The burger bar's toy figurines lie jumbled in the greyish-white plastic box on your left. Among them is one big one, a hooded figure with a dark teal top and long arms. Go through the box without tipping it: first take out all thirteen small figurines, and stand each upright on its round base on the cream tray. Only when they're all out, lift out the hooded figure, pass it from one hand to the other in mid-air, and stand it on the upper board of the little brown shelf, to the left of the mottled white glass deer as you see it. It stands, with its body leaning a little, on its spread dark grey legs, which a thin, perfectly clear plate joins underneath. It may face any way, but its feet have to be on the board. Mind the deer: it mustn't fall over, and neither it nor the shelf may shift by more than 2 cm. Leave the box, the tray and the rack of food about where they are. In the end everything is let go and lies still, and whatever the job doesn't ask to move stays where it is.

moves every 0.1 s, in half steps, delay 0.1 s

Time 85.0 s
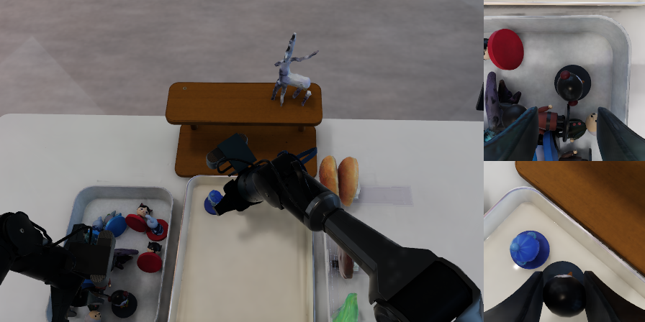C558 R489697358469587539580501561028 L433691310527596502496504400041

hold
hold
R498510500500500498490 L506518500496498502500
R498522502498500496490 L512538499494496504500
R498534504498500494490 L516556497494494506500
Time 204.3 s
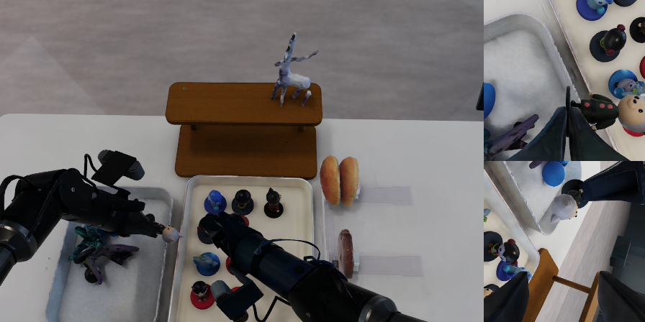C558 R479675329435545561462411526050 L449684336530593523588483456002

R495494510505510516500 L539478524497478480499
R496502508500506510500 L535480522497482482499
R496506506500504506500 L533480518499484484499
R498506506 L531482518499486486499
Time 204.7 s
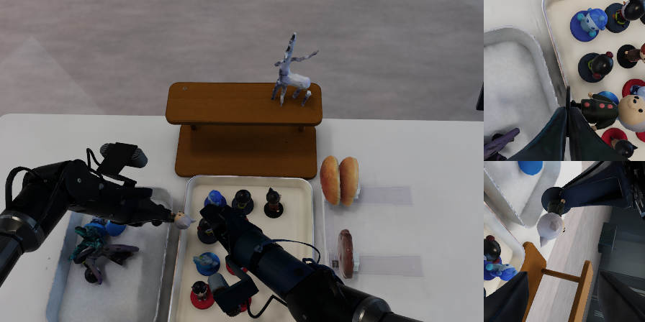C558 R479673332436538567471408525050 L454683339534591524591475467002

R498504506500502504500 L531482516499488488499
R498504508 L529482517499488488499
R498504510500502502500 L527482515499488488499
R498500508 L523482513502492490499
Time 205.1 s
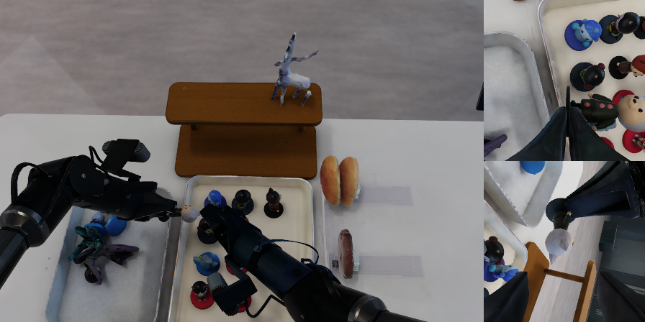C558 R479675332436538567471408525050 L456682341536590524591470473002

R498494504 L518484509502494492499
R498492502 L516484507504498494499
R498492502 L516484507504498494499
R498492502 L516484507504498494499
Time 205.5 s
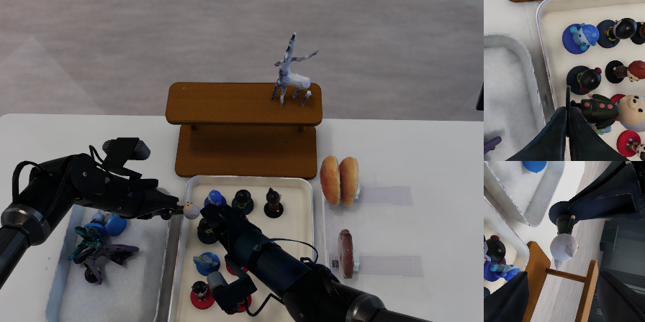C558 R479676333436538567471408526050 L457682341537589525592469475002

R498494502 L514486505504498496499
R498494502 L512488505
R500496500 L508492504
R500498500 L504494502
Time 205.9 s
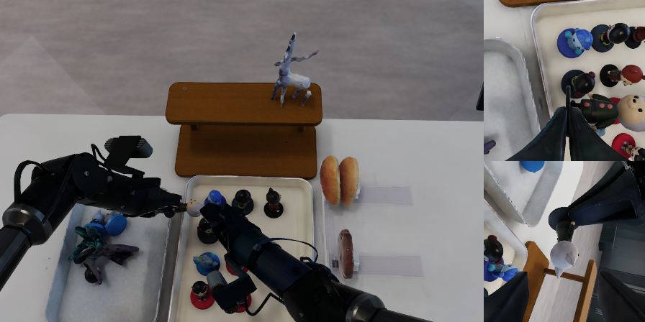C558 R478675333436538567472407525050 L459681342539589526591468475002

L500496500
hold
hold
R489506511500502500500
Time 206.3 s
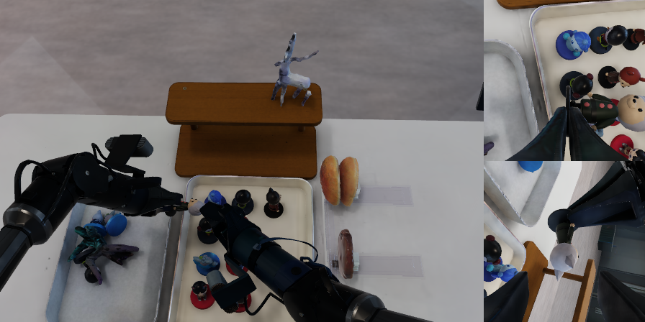C558 R478675333436537567472407525050 L459681342539588526591467475002

R477510521
R466516532500502498500
R462518534
R465518530
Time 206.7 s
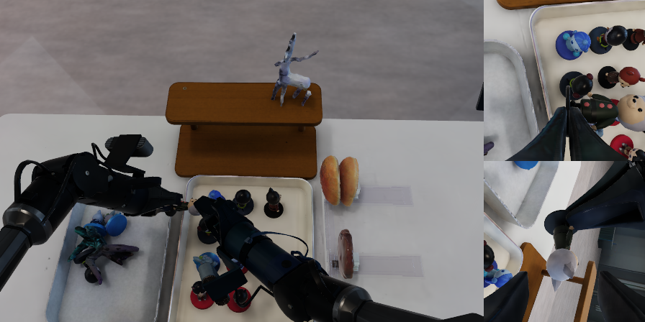C558 R475676337437537569473407525050 L459681342539588526591467475002

R473520523
R481518513
R488514507
R496512502
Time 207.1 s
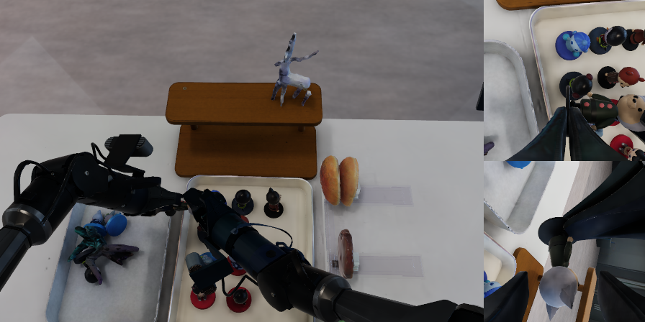C558 R470678342437536569474407525050 L459680342539588526591467475002

R498510498
R500510498498500496460
R500508498498500496460
R500508496498498496464
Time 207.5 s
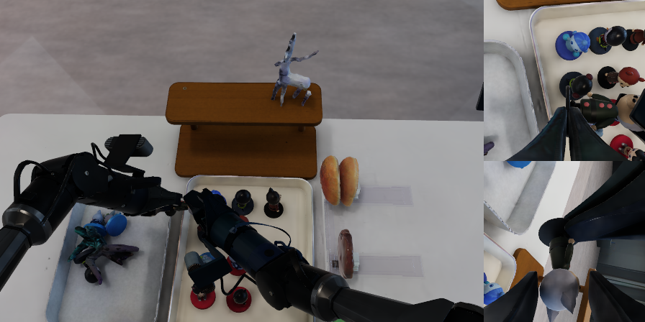C558 R470679342438536569473407525031 L459680342539588527591467475002

R498502496500498498475
R498502496500498498475
R498502498498500498475
L500502498498500500514
L500502498498500500514
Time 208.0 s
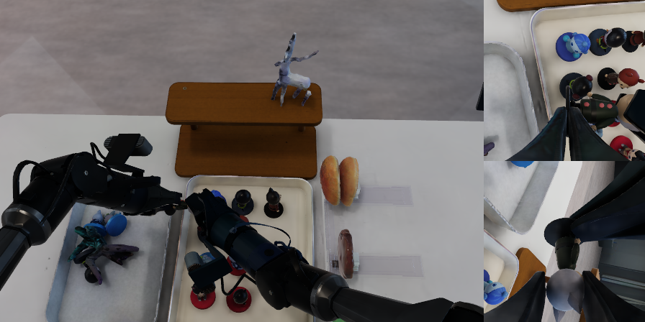C558 R470679342438537569473407526025 L459680342539588527591467475004

L502502498498500500510
hold
hold
hold
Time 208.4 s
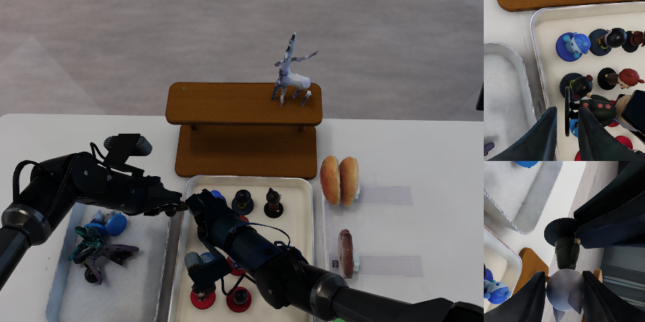C558 R470680342438539568472408526025 L459680342539588527591467475015

R500500500 L498496498
R502500502 L496490496
R506504502502498498490 L490480495
R510508503500498496490 L484470493
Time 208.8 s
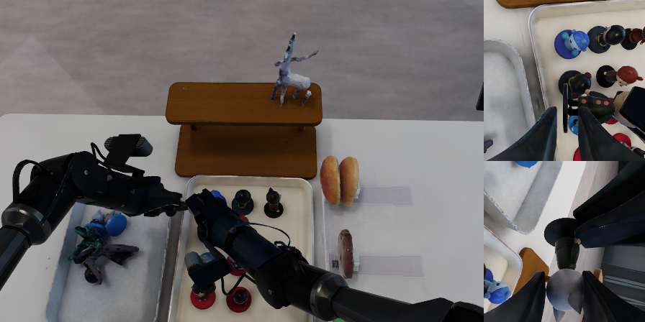C558 R470680342438539568472408527025 L459680342539588525591467475015

R522506503497492484490 L474466495502502504500
R538506502493488474490 L464466500504504508500
R548500500490484462490 L450482506505508514508
R552492499492482458490 L442494511503512518508
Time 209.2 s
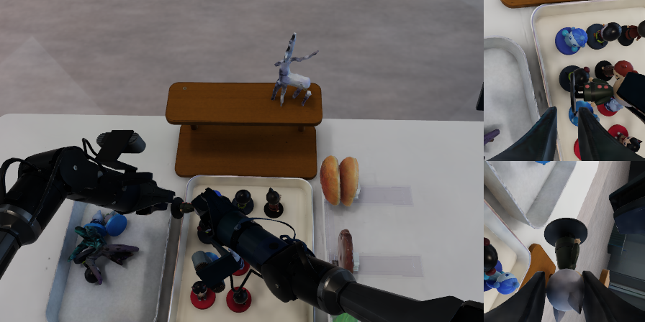C558 R474681342439546564462412527025 L456675341538589525591468474017

R550490498494482454490 L437508517503518522500
R550494498496484450490 L433518521501520524500
R552498497495486448490 L433526521499522526500
R554500499495490448490 L431528521499522526500
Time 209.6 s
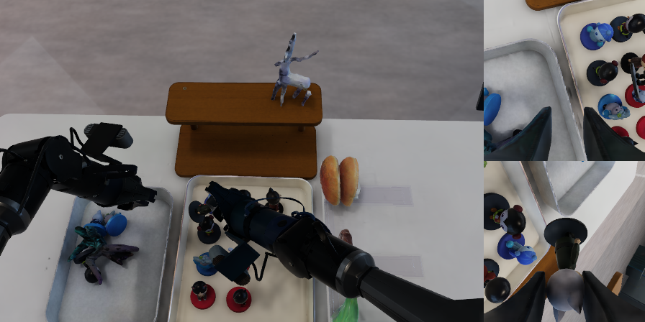C558 R481680342446563556439425525025 L447676343531592523591478465022

R554502501496492450490 L431528521499522526500
R554504501498494450490 L431528521497522524500
R554506501497494448490 L431528521495522524500
R554508501497496446490 L433526521495522524500
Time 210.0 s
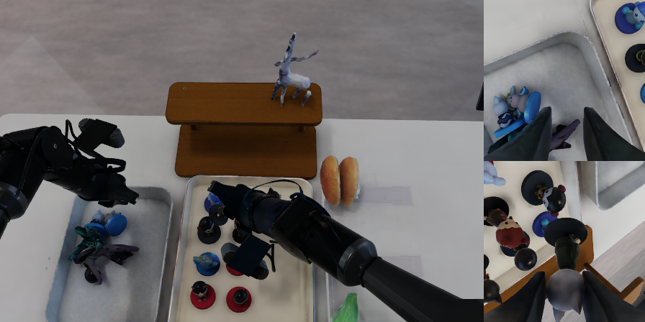C558 R488680342462576552420444524025 L438680347522596519588489454022

R552514499497498444490 L439528517493520522500
R550518496495498444490 L447528513493520520500
R548518496495498444490 L462532504491516514500
R548518498495500444490 L476534497489512511500
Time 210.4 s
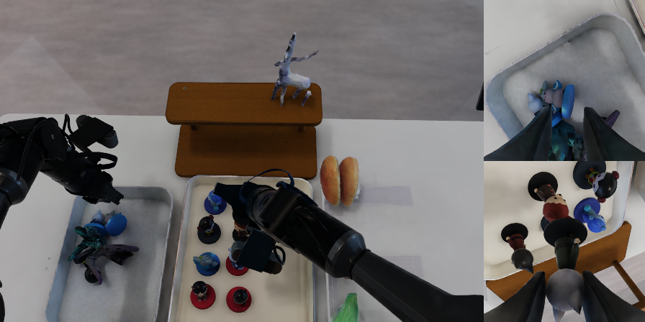C558 R496680342484585550408469523025 L430684350513598515583497445022

R544526498497502448490 L488534493488508507500
R542534498498502452490 L494530492490506504500
R530542497498502468490 L496522494494504502500
R518540499499502480490 L496516494494502502500
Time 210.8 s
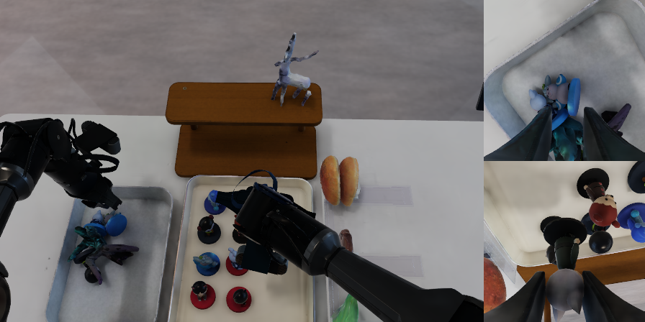C558 R502684342506587548403493523025 L428689349511599510581497442022

R510536498499502488490 L496512494
R508534498500500492490 L496510494
R508530498500500494490 L496510494
R504526498 L496510494
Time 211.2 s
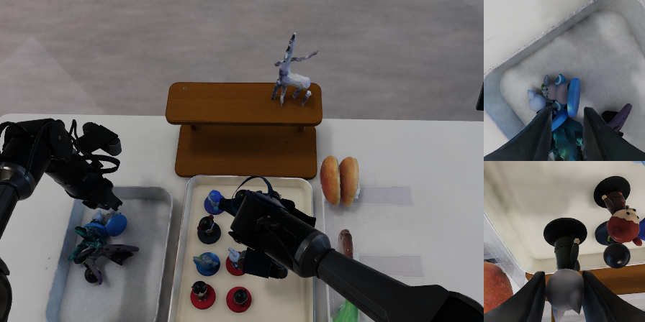C558 R503689342511587548403499525025 L428690349511599509581496442022

R504520500 L498508494
R504520500 L498506496
R504522500 L498504498
R502522500
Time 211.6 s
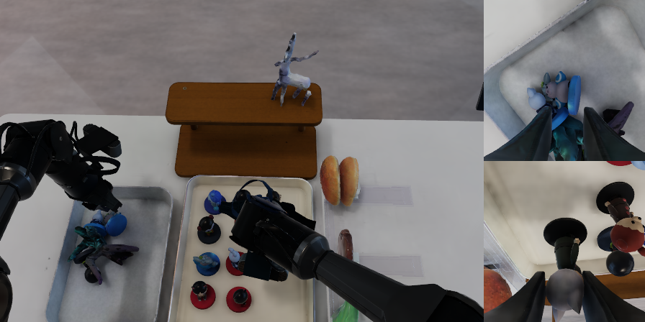C558 R504692342511587548403499525025 L428690349510599508581496442022

R504518500
R504512500
R504508500
R504508500
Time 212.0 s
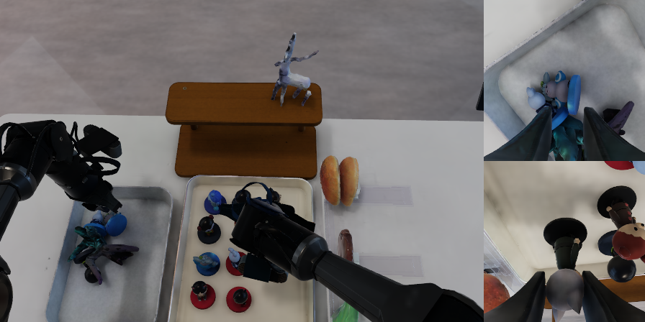C558 R504693342511587548403499525025 L428691349510599507581496441022

R504508500
R504508500
R504506498
R502504498
hold
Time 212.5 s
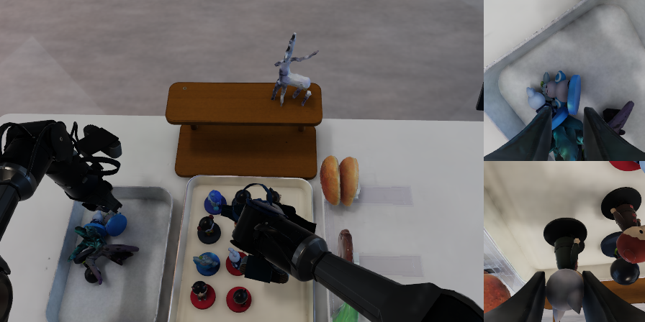C558 R504694342512587548403500525025 L428691349510599507581496441022

hold
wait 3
R504516500 L502518496496502500500
R506532500502500500490 L504538494492502500500
R506536500 L506550494492502500500
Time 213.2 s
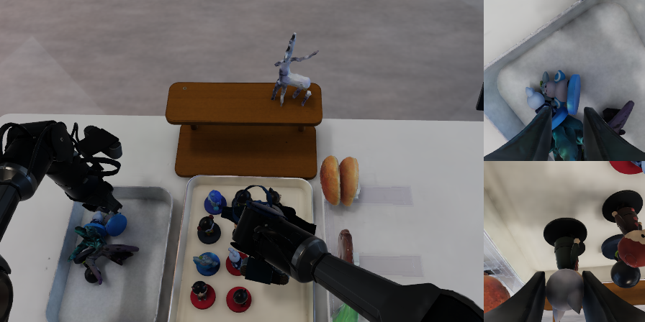C558 R504695342512587548403500524025 L428692348510599506581495441022

R504532502 L506548496494500502500
R502522502 L506538502
R502516504 L506528506500500502500
R502510504 L506522508
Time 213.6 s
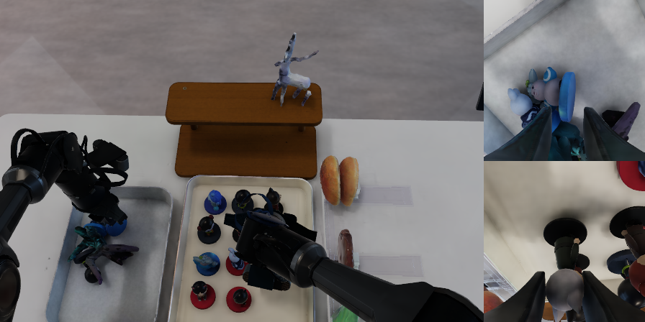C558 R505700341512586549403500524025 L428700346509600500580493441022

R502508502 L504520508
R504506502 L504518508
R504506502 L504518508
R502504502 L504512508
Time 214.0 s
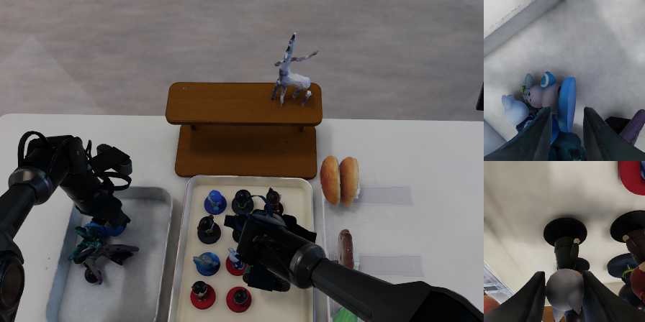C558 R505702341512586549403500524025 L429703346509600499580492441022

R502502502 L504510508
R504502502 L504508508
R502500502 L504506508
R502500502 L504504508
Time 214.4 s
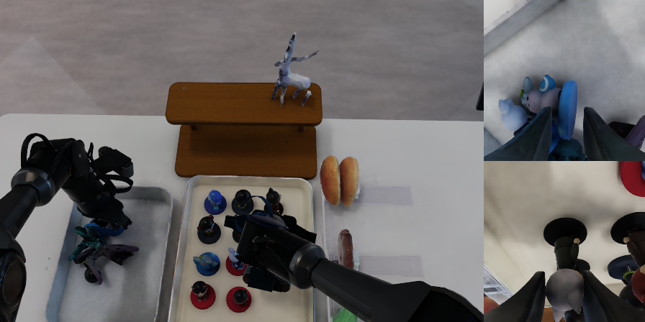C558 R505702341512586549403500524025 L429705346509600499580492441022

L504502508
L504500508
R502500502500500500516 L504500506504500498478
R500500502500500500516 L502500504502500498478
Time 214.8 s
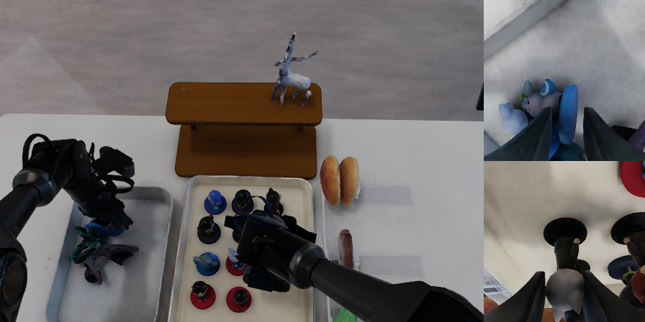C558 R505702341512586549403500524026 L429706346509600500580493440016

R500500500500500500513 L502500502502500500491
L500500500500498500494
L500500500500498500494
L500500500500500500494
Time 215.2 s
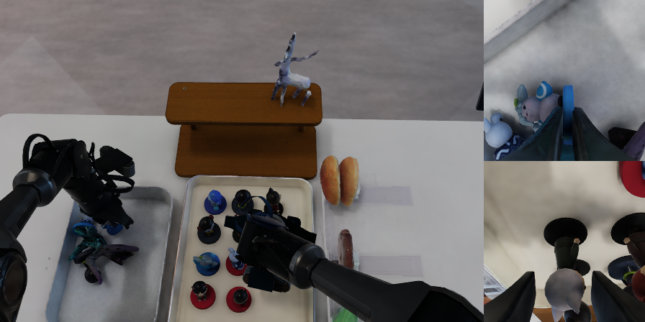C558 R505702341512586549403500524040 L429705347509600500580493441007

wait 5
R500492498 L508494510
R500486496 L519490517
R500472490 L529472525
R497458486 L533452528
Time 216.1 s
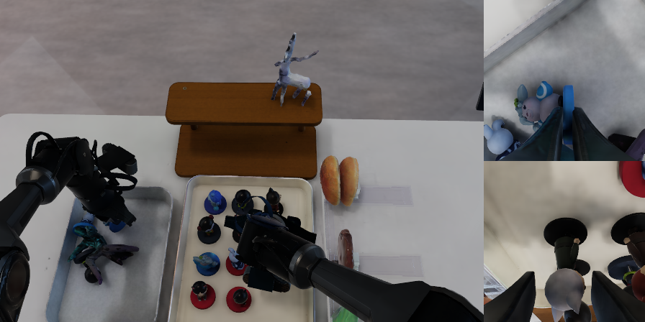C558 R505702341512586549403500524040 L431705349509600501580494441007

R495444480500500504500 L527440515504506500494
R493438476498502504500 L518438501510512502494
R491444476494506508528 L515452489518524503494
R489450479493510512528 L519460483524532505494
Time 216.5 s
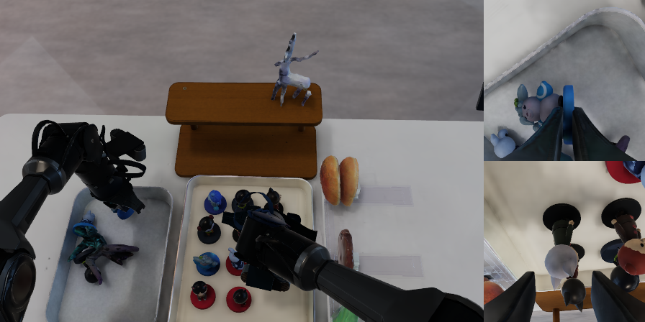C558 R504695340510586549403498524046 L436698351509599504578495438007

R487460481489512521515 L521472483528538507494
R485468483487516525500 L523476489532538506494
R485472487485516527500 L524476491534538506494
R487472489483518529500 L524476491536540506494
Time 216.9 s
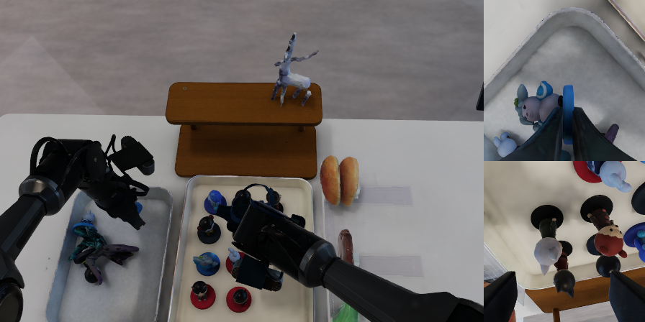C558 R501689337504589545406489531067 L439695347509598516565506424007

R488472491483518529500 L524476491536540508494
R488470491483518529500 L524474493536540508494
R485470489481518529500 L524474493536538508494
R485470489481518529500 L524474493536538508494
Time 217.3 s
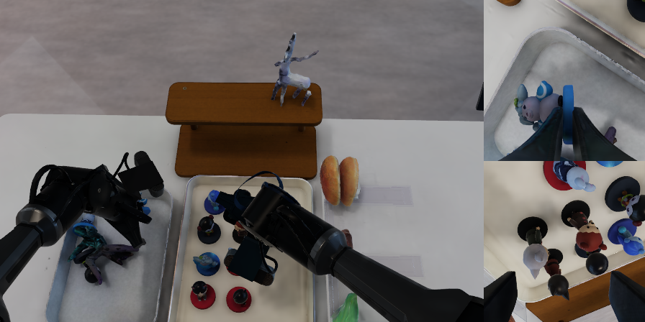C558 R498686337494593537412477542067 L443693345511594531547523415007

R483470489481516529500 L526474491536538508494
R483470489481516529500 L526472491536538508494
R483470489481514529500 L526472493537538510494
R481468487481514529500 L526472493537536510494
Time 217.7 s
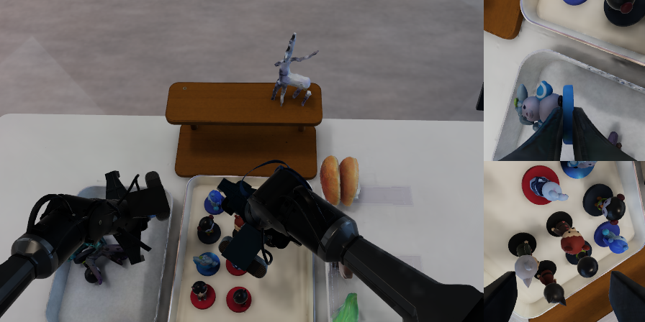C558 R495683336483594530421469552067 L447691342515588545527540412007

R481468487479514529500 L528472493537536510494
R481466487479514529500 L528472491539536510494
R481466487480514531500 L528472491539536510494
R481466487480514531500 L528470491539536510494
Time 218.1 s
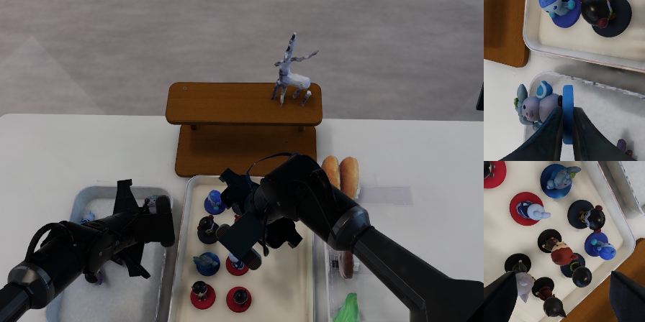C558 R493680334471593522430464562067 L452689339521580556507556417007

R479464489480512531500 L528470491539536510494
R479464489480512531500 L529470489539534510494
R479462487477512529500 L531470488538534508494
R479464487477510529500 L531470486538532508494
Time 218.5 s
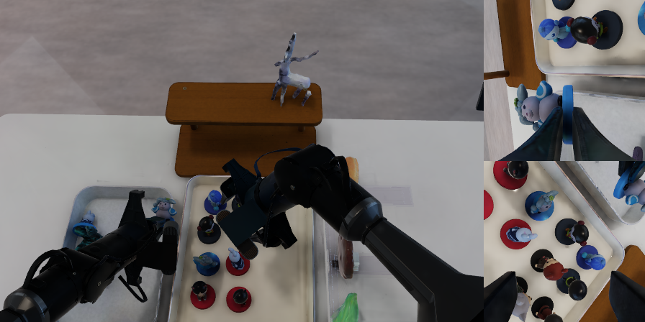C558 R489676334458590515442461572067 L456687336528570565488570430007

R479462487477510529500 L531468486540534508494
R477466487477510529500 L531468486541534510494
R477466487477510529500 L533468486543532510494
R477466487476510531500 L533468484543532510494
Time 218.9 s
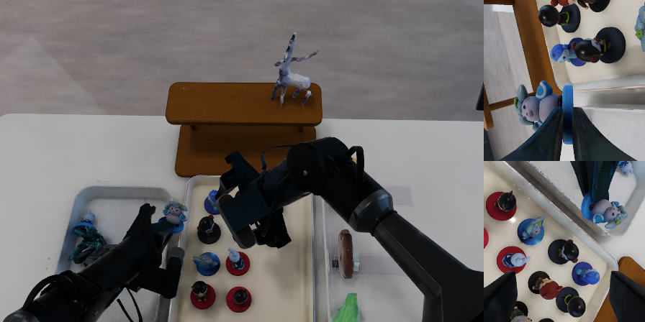C558 R486672333446584508453462579067 L460685333538559572472581448007

R479468487475510529500 L533466484543530510494
R479470487475508527500 L533466484540528508494
R479484483477504521500 L533466484542528508494
R481496483479502515500 L529468485538526506494
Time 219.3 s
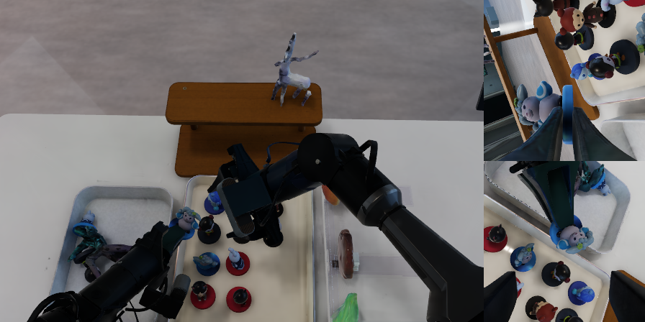C558 R483668332435576504463464586067 L465683330547546575459587472007

R485504485483500511500 L525474489530520505494
R489508487486500505500 L523480489526516505494
R491510486490498502500 L520484491522514505494
R491512486492498500500 L518484493520512505494
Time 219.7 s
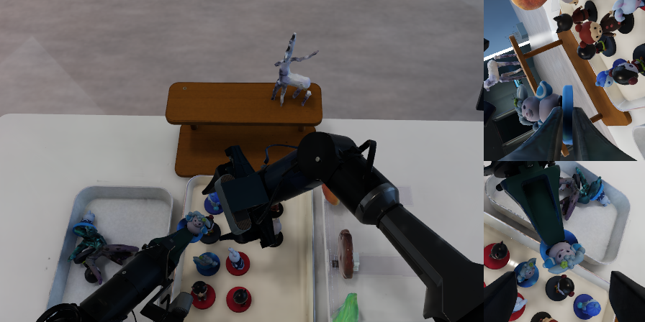C558 R481668331431573500466468588067 L469680327554535576454588492007

R491512484492496500500 L516486493520512503494
R493510486492498502500 L514488495514510503494
R491508486492496502500 L514488495514508503494
R489508487492496502500 L514488493514508503494
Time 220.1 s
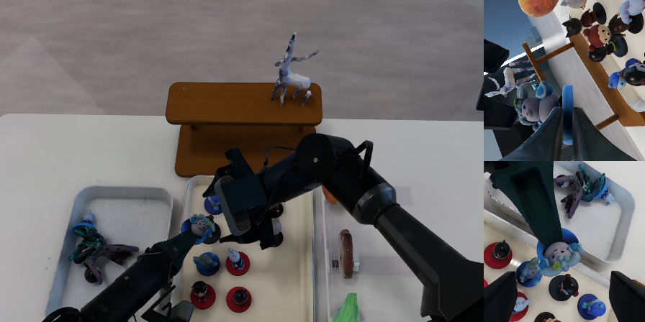C558 R481670331432573499466470589067 L471679326557530576452587502007

R491504486494496502500 L512490495510506502494
R491498486 L506492500506504500494
R493496486 L502494502
R493496486 L502494504
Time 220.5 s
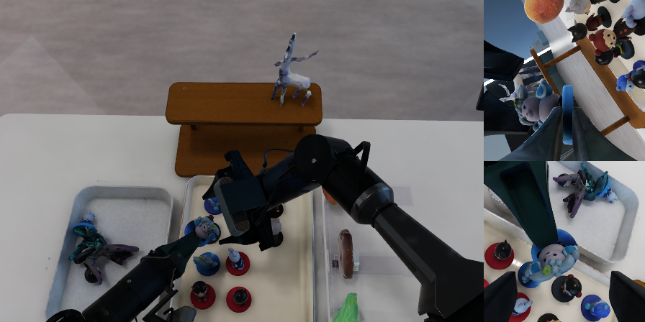C558 R480671331432573498466471589067 L472678325560528575450586507007

R493496486 L502494504
R493496486 L500494504
R493496488 L500494504
R496498492 L500496504
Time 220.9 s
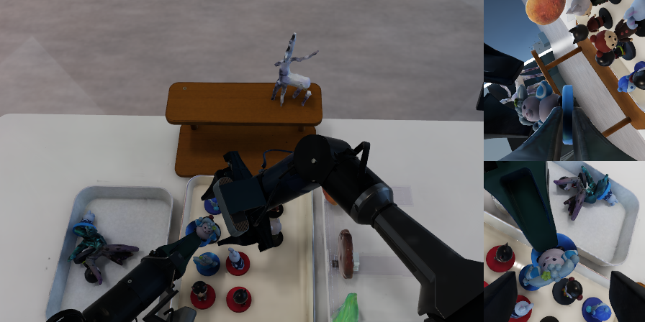C558 R480671330431573497466472590067 L472678325560528575450586508007

R498498496 L500496502
L500496502
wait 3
R490512498498500500500
R480526495496500502500
R470538493
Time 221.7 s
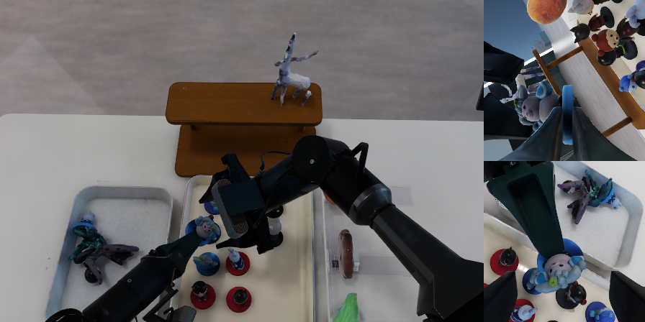C558 R479672329431572494464473590067 L472678325560527575451587508007

R466544494496500502500
R468540502
R472532505
R480522507
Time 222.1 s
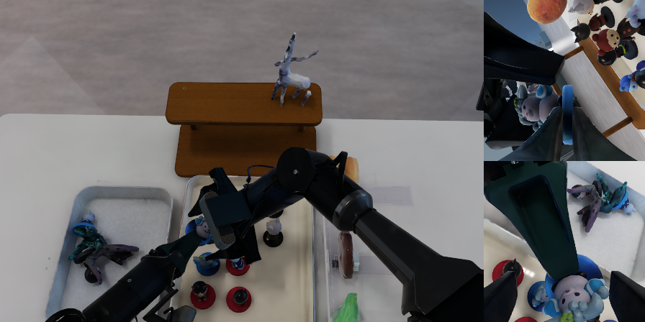C558 R474678326431572490463476590067 L472678325560527575451587508007

R486514507
R494506508
R497504510
R498504510
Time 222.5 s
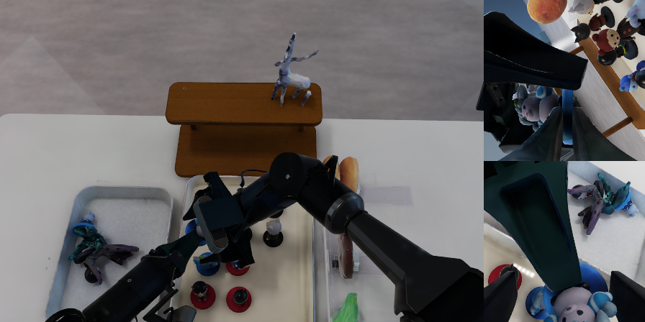C558 R472680326431572490463476590067 L472678325560527575451587508007

R498502510
R498502510
R498500508
R500500504500502500460
R500500502500500500460
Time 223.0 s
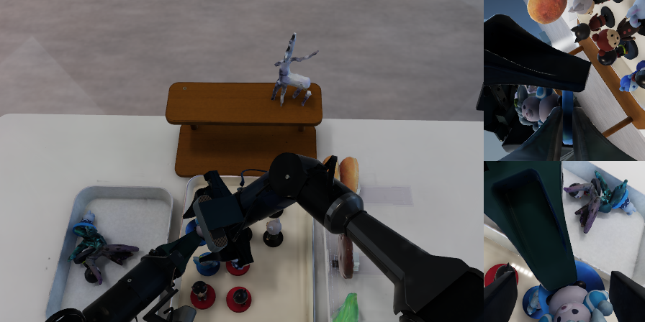C558 R472680327431571492464475590060 L472677325560527575451587508007

R500500500500500500460
R502502498500500500460
R502502498498500498460
R502502496498498498460
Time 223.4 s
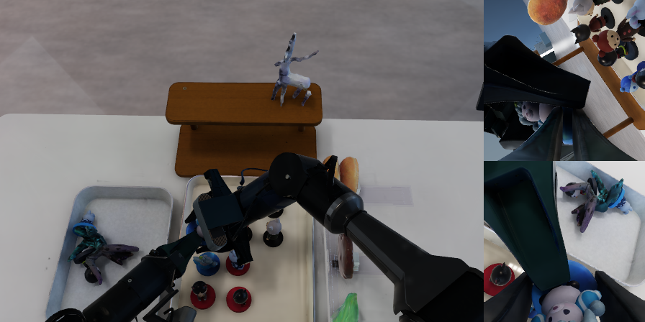C558 R471680328430571493465474590044 L473678325561527575450586509007

R502502496 L500500502500498498514
L500500502500498498514
L498500502500498500510
hold
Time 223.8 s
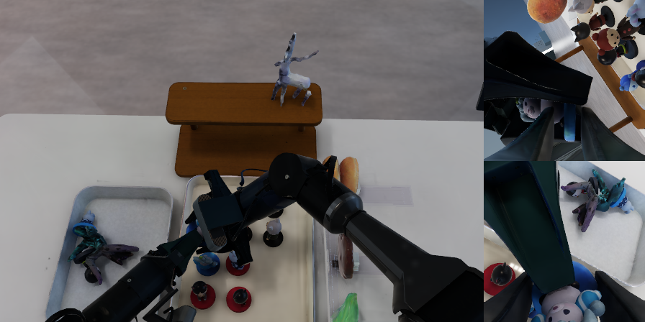C558 R471681328430571493464475590044 L472677325560527575451587508019

R500496500
R500496502
L494498490
R502500502 L487494481
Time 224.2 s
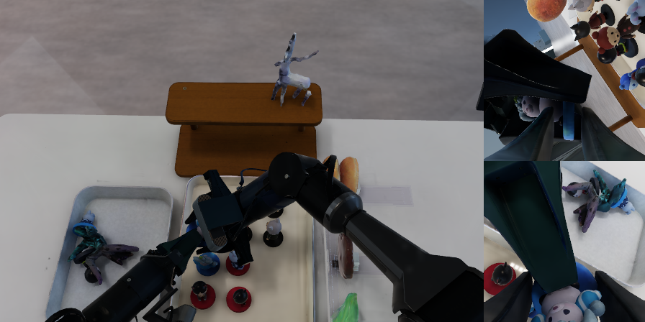C558 R471680327431572492464475590044 L472677325560527576451587508019

R504502504 L468494470496498502500
R506502508 L450500462492494506500
R512508505500504498490 L435506479487486515500
R518512501498506494490 L424516498481480523500
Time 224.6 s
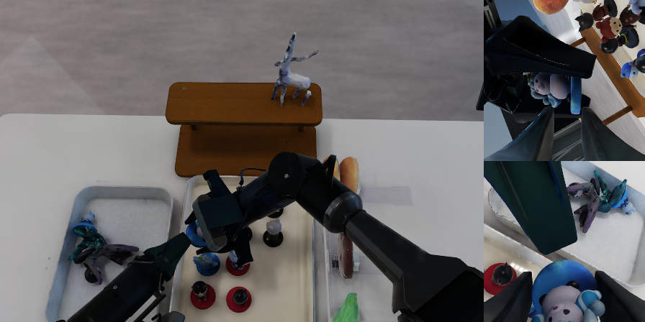C558 R471680327431572492463475590044 L467673322558526577451587508020

R532522494493512486490 L419526514473474527519
R541526488491518480490 L417524522471472527519
R549528484491522476490 L421520524469472528509
R551530477491524474490 L421520524467470528500
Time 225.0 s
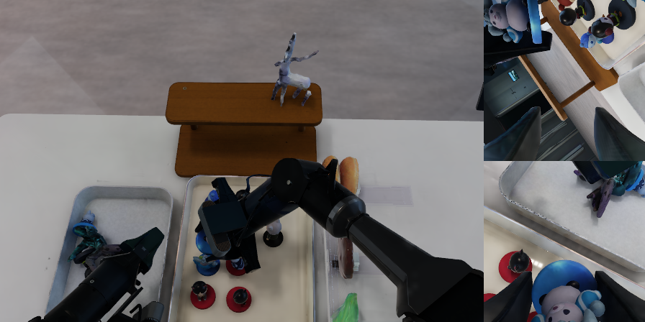C558 R476685325437577491466483592044 L454675325542542580440580490038

R551532477493526474490 L421518524465472526500
R549534476493524474490 L421518522465472524500
R549534474495524474490 L425522520461474524500
R549536474495524474490 L429526516459476522500
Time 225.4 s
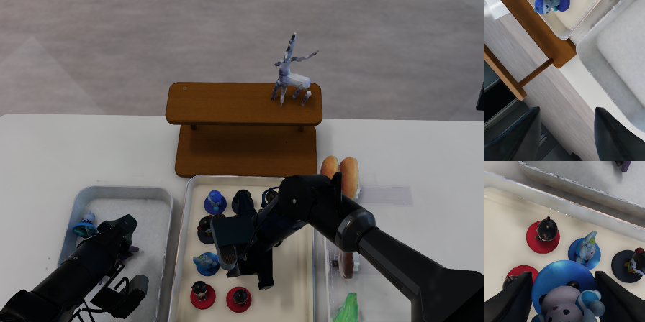C558 R485690320449586493475494597044 L442676330522559578434568468038

R551536473497526472490 L431526513457474518500
R553536471499526472490 L432526511457474518500
R535522482501518482490 L452522504469482514500
R529522487503514486490 L458524500471484513500
